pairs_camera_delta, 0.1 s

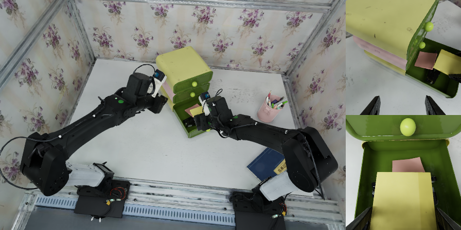R 136 7 927, -27 -14 95, 92 -33 22, 76. L -51 -73 837, 46 -21 86, 81 49 -31, 57. Camera 875, 2 -56 -83

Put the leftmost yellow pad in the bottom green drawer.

R: position x=-10 y=-37 z=+38 rotation rx=+2.6 ry=-3.3 rz=-0.6 grip=-41 | L: position x=+0 y=+0 z=+0 grip=+1
